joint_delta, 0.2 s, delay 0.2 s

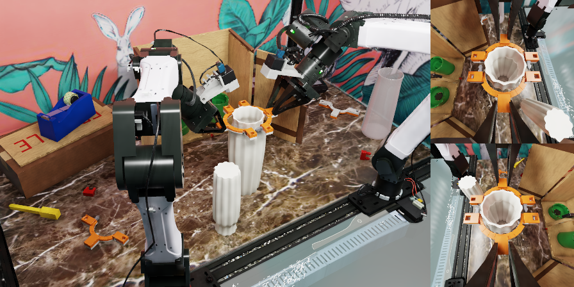R joints 29 69 64 -55 -37 -47, 199 -84 218, 7 72 -69, 100 -9 0, 19. L joints -28 81 75 -63 39 58, 213 63 215, -7 -69 -72, -100 8 2, 19. Camera -474 480 797, 67 -40 -62, -51 -86 0

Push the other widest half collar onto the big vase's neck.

R502497487509502505488 L498491483516498495487
